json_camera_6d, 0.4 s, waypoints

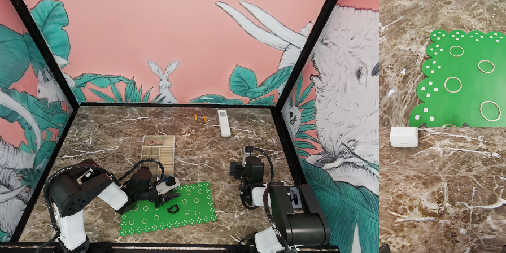R 244 161 938, 10 -30 95, 99 2 -10, 91. L -58 275 884, 84 14 52, 25 76 -60, 29. Camera 884, 2 -63 -78
{"right": {"position": [0.244, 0.161, 0.938], "rotation": [-0.011, -0.955, -0.298, 0.995, 0.020, -0.100], "gripper": 0.091}, "left": {"position": [-0.058, 0.275, 0.884], "rotation": [0.480, -0.635, -0.606, 0.251, 0.761, -0.599], "gripper": 0.029}}

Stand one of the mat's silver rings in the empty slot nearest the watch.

{"right": {"position": [0.244, 0.161, 0.938], "rotation": [-0.011, -0.954, -0.298, 0.995, 0.020, -0.100], "gripper": 0.091}, "left": {"position": [-0.059, 0.283, 0.889], "rotation": [0.491, -0.639, -0.592, 0.243, 0.753, -0.611], "gripper": 0.029}}
